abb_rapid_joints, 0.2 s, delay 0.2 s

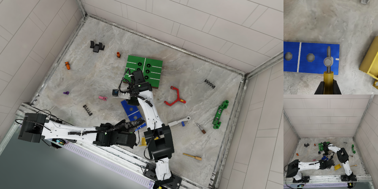R joints 38 123 98 -56 -28 -70, 302 33 81, -19 45 -88, -93 -35 2, 13. L joints -73 98 65 -30 -22 -32, 171 -62 106, 48 -31 -82, -59 -81 -4, 11. Camera 128 -128 1012, 24 10 -97, 40 -92 0
T_ROB_R: MoveAbsJ [38.2,123.1,98.1,-55.8,-28.2,-70.0], vmax, fine, tool0;
T_ROB_R: g_MoveTo 13.0;
T_ROB_L: MoveAbsJ [-73.1,98.0,65.1,-29.9,-22.1,-32.2], vmax, fine, tool0;
T_ROB_L: g_MoveTo 11.3;

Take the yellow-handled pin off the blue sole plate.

T_ROB_R: MoveAbsJ [38.2,123.1,98.0,-55.3,-28.1,-69.9], vmax, fine, tool0;
T_ROB_R: g_MoveTo 0.0;
T_ROB_L: MoveAbsJ [-72.8,98.3,65.5,-30.6,-21.4,-31.8], vmax, fine, tool0;
T_ROB_L: g_MoveTo 0.0;
